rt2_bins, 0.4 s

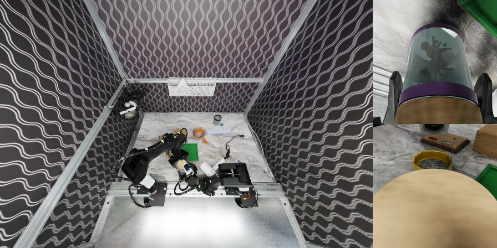R 132 87 48, 74 60 -30, 63 -78 1, 93. L 143 101 99, -32 -27 -91, 64 -77 0, 90. Camera -126 58 887, 63 1 -78, 1 -100 -1

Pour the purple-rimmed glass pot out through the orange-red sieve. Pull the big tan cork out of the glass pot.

0 128 128 128 128 128 128 0 128 128 128 128 128 128 5
